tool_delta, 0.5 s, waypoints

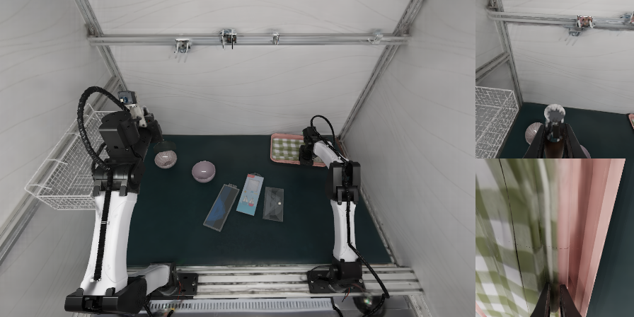R 353 867 699, 5 93 36, -12 37 -92, 9. L -270 402 486, -11 17 98, 99 -3 12, 18. Camera 886, 0 77 63, 100 0 0

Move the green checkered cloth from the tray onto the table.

R500473474511499500491 L500500500500500500482
